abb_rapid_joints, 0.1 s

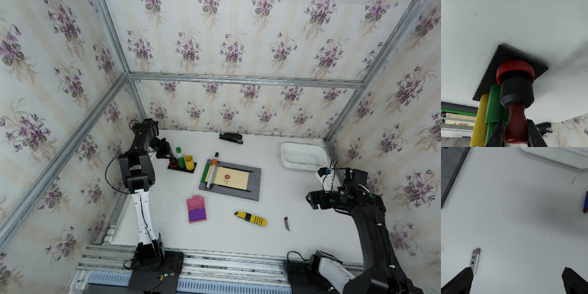R joints -17 62 52 -54 -15 -28, 254 -330 166, 49 13 -86, 26 -96 1, 88. L joints 14 137 123 -73 24 -99, 480 358 82, 16 -39 -91, 93 38 0, 23. Camera -127 58 889, 65 4 -76, 7 -100 1
T_ROB_R: MoveAbsJ [-16.7,62.4,52.3,-54.1,-14.9,-27.6], vmax, fine, tool0;
T_ROB_R: g_MoveTo 87.7;
T_ROB_L: MoveAbsJ [14.2,137.0,123.1,-72.5,24.3,-98.8], vmax, fine, tool0;
T_ROB_L: g_MoveTo 22.8;

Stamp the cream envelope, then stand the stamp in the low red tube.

T_ROB_R: g_MoveTo 88.4;
T_ROB_L: MoveAbsJ [14.0,137.6,122.1,-71.5,24.7,-99.0], vmax, fine, tool0;
T_ROB_L: g_MoveTo 11.8;
